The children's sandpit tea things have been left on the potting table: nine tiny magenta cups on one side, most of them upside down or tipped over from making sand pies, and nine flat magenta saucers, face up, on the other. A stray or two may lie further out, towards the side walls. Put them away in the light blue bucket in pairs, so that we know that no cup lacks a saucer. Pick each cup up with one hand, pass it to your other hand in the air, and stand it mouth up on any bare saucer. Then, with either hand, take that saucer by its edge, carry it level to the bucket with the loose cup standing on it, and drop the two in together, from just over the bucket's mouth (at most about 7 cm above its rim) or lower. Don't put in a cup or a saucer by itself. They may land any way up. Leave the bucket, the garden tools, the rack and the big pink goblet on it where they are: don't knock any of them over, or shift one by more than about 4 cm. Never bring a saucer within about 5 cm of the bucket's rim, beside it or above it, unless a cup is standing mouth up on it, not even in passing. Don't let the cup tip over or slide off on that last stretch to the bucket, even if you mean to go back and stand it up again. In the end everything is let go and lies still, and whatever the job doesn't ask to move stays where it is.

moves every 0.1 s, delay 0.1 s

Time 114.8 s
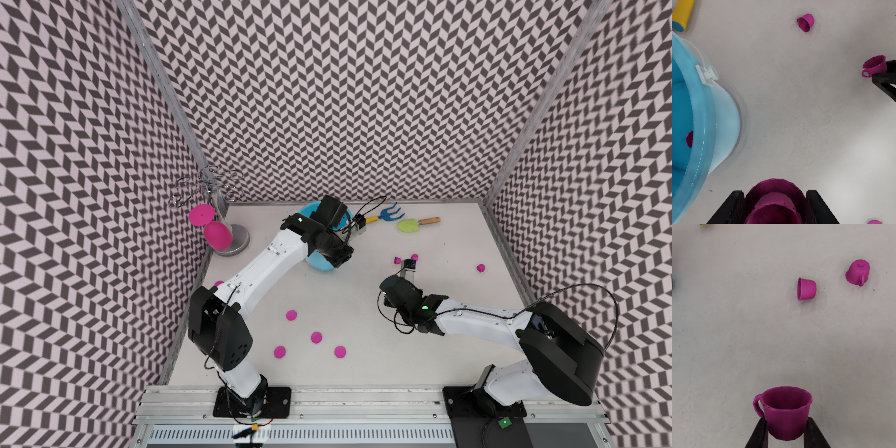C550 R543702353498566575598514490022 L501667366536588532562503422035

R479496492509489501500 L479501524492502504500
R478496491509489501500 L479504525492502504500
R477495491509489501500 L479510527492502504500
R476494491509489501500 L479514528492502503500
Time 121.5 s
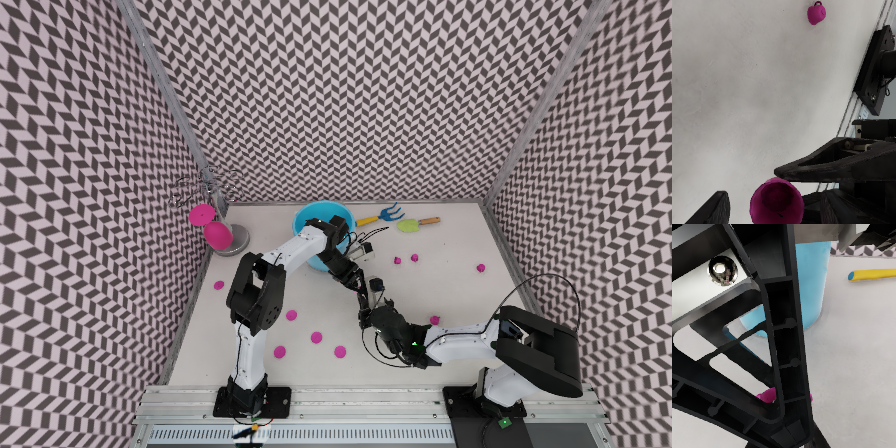C550 R515694344461537584592514537021 L514692346559573465541435436052

L504496503503500498494
L503496503503500498494
L502496503503500498487
L502496503503500498487
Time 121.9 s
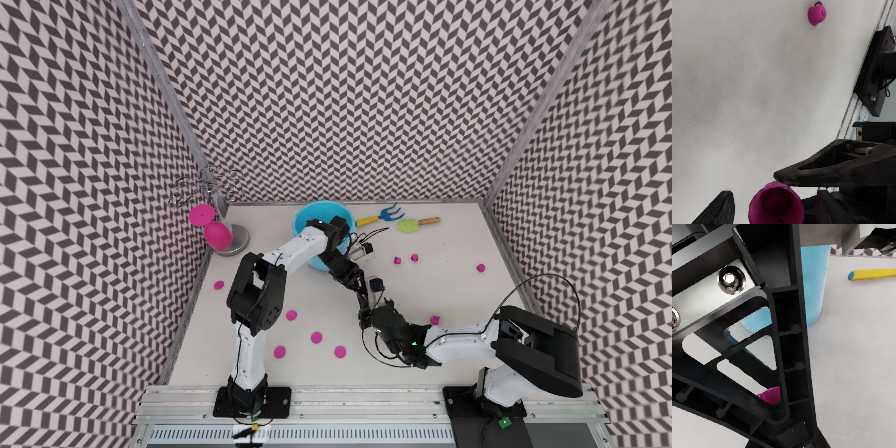C550 R515694344461537584592514537021 L515692346559573465541435436042

L502496502502500498490
L501496501
L501496500
L500497500
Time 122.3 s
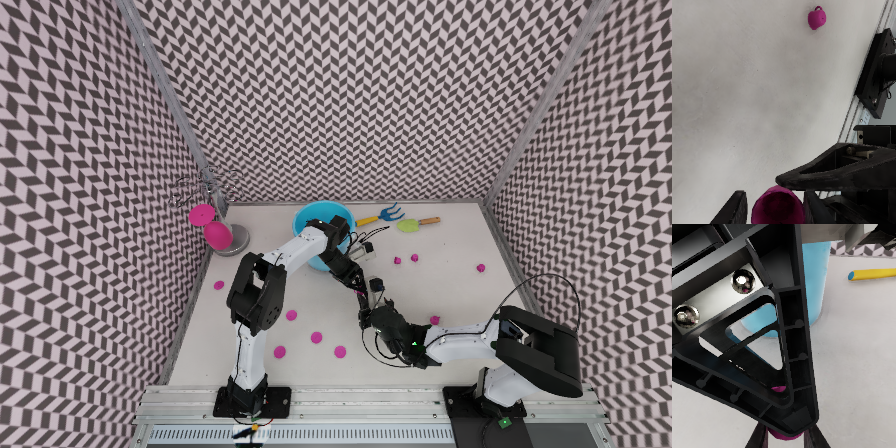C550 R515694344461537584592514537021 L515692346560573466541436435032

L500497500
L500497500
L500497500501500499494
L500497500501500499494
L500497500501500500489
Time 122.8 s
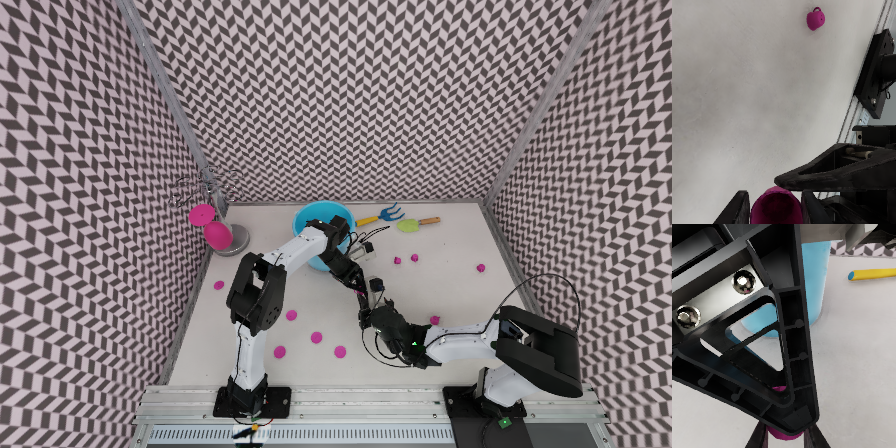C550 R515694344461537584592514537021 L515692346560572466540436435027

L500499501501500500491
L499499501501500500493
L499499501501500500494
L500499501501500500494
L500499501501500500504
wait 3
R500500500500500500515
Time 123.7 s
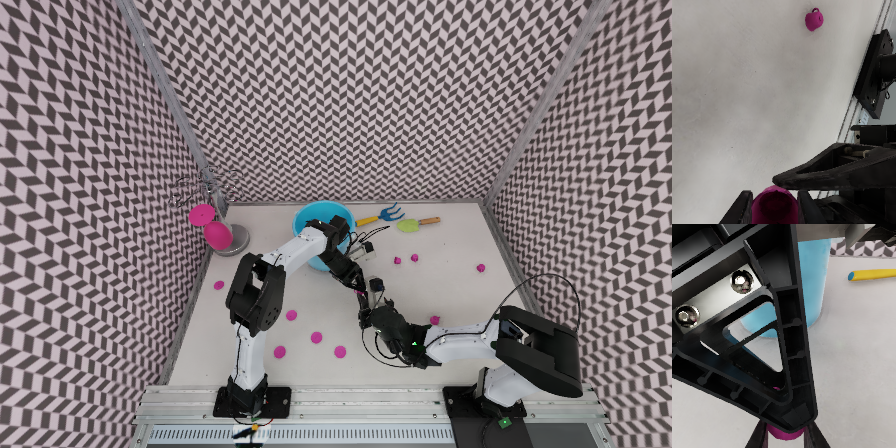C550 R515694344461537584592514537021 L515691346560572466540436435025

R500500500500500500515
R500500500500500500510
L499502500
L499504499
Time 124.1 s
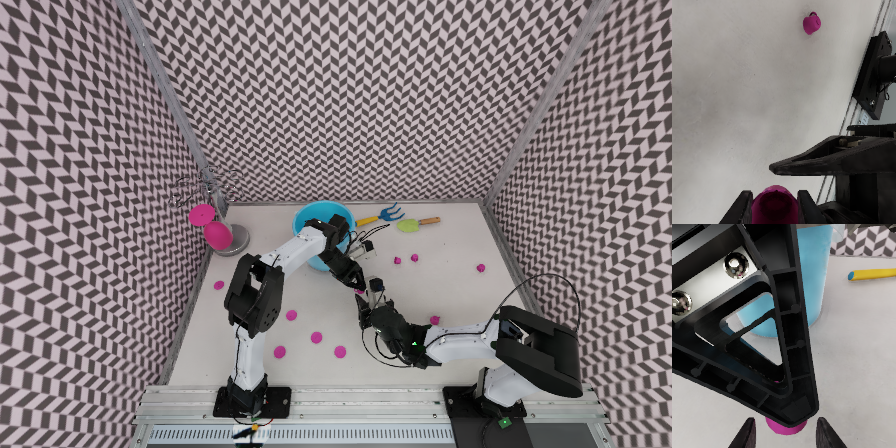C550 R515694344461537584592514537035 L515690346561572467540437434025

L499504499
R501498498 L499504501
R502497495 L498505502
R505495490 L497506504
R508491487 L496507507
R517489492499504501500 L488505504501500502500
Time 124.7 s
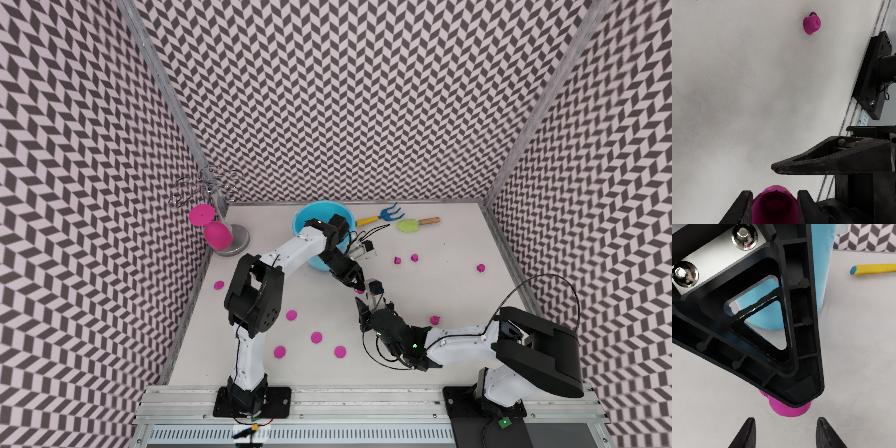C550 R515695340460539583592512539035 L515690346561572467539437433025

R524491500497508502500 L480503502504500503500
R532498514493512500500 L471504494509499505500
R536505524491514499500 L466503485513498506500
R537508529490515498500 L468500484517499505500
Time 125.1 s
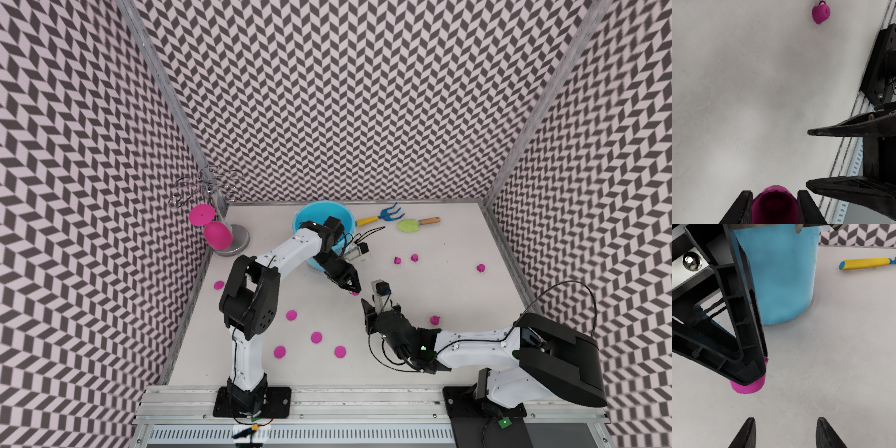C550 R523695342468543584595513530035 L508692343559575470542440432025

R532505530489514500500 L470503487519499504500
R526501531489513501500 L469510489520499504500
R524500531490512502500 L468516490518498505500
R525504530489511501509 L468518492519498505500
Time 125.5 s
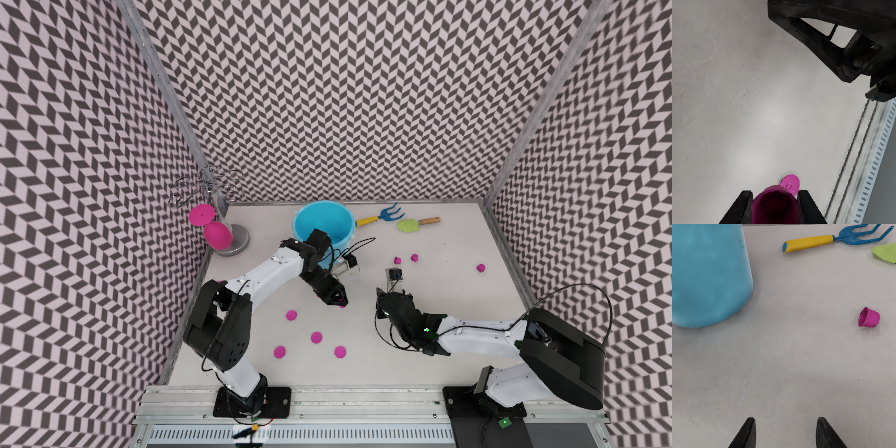C550 R535697352483552583598513512035 L498693334556581483544453424025

R527510528488511499509 L468519494520499504500
R526511527488511499505 L468519494519499504500
R526509528488511499500 L468519493519499504500
R527508529488512500500 L469519493520499504500
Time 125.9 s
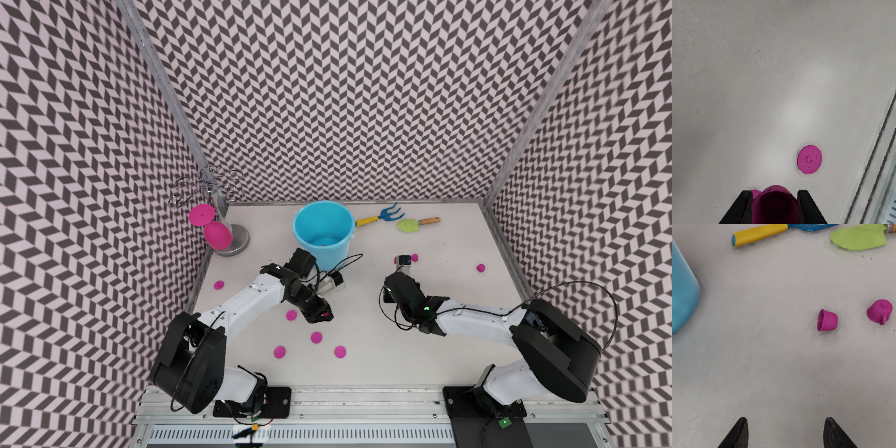C550 R544701361496562578599510498043 L488698327554584496547467418025

R527508528488512500500 L470518492519499504500
R528509528488512500500 L471516491519499505500
R529510528488512499500 L472515490519499506500
R528509528488512499500 L473515489519498506500
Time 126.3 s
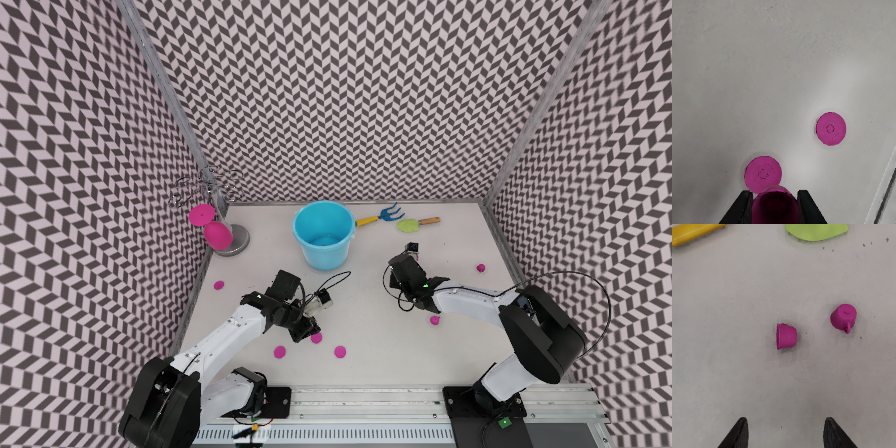C550 R554705371508570571598507482043 L479704320552585511548482414025

R526508526489511499500 L479512492515498506500
R523507522490510500500 L484509497511498505500
R520506518491509500500 L489507501507498505500
R517505515492507500500 L491507501505499504500
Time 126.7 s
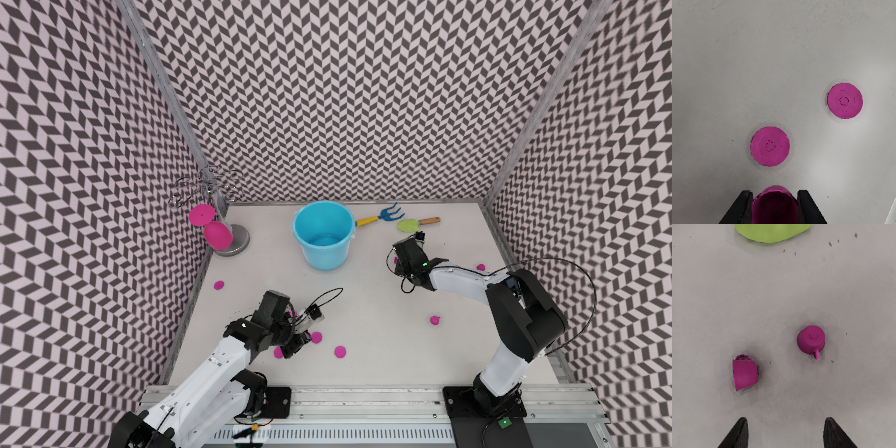C550 R561707379517577562596503471043 L474706316549584523549495413025

R514503513493506500500 L493507500504499504500
R511502509495505501500 L494505501503499503500
R510501508496504501500 L496504502502499503500
R509501507496504501500 L497504502
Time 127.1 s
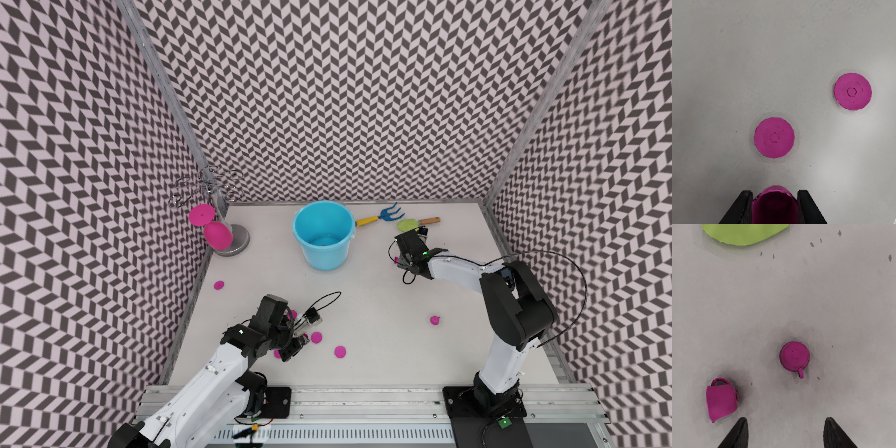C550 R565709382520580557594500466043 L473707316548584526550498413025

R508500509497504501500 L497504502
R508499510497504501500 L497504502
R509499509497504501500 L497504502
R509499509498504501500 L498503502
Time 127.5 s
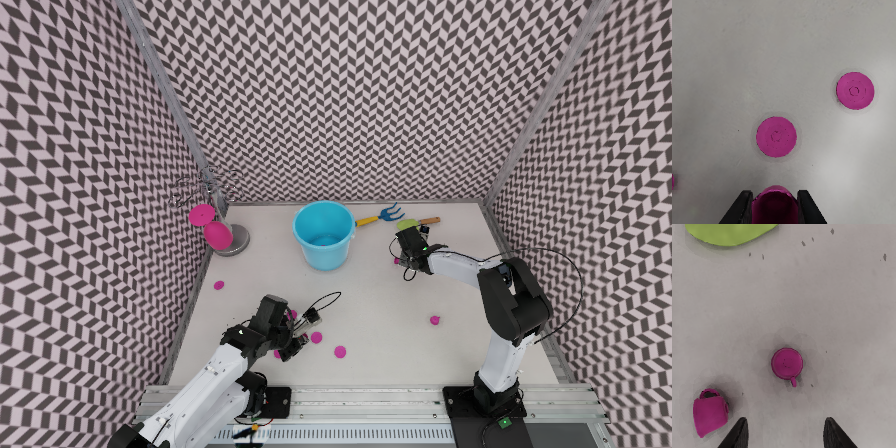C550 R566710384522581554593499463043 L472707316547584526550499414025

R507499506498503501500 L499501502
R504499504
R503498504
R502497505
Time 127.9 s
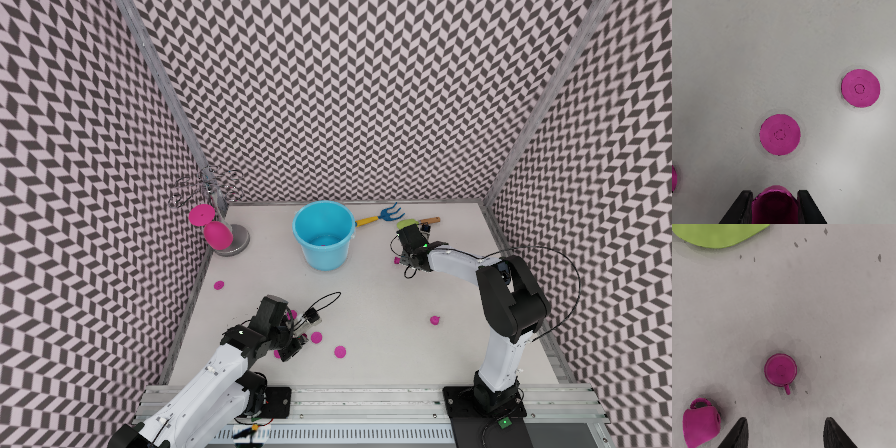C550 R568710384523582552593498462043 L472707316546585527551500414025

R502497505
R502497505
R502497504
R502499501
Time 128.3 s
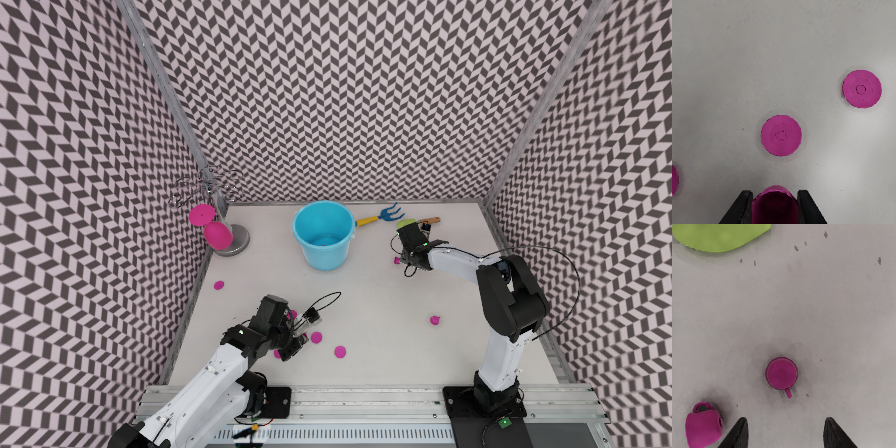C550 R568709385523582552592499461043 L472707316546584528551501414025

hold
hold
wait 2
R501504504 L509504504
R501508508501501500500 L519508509
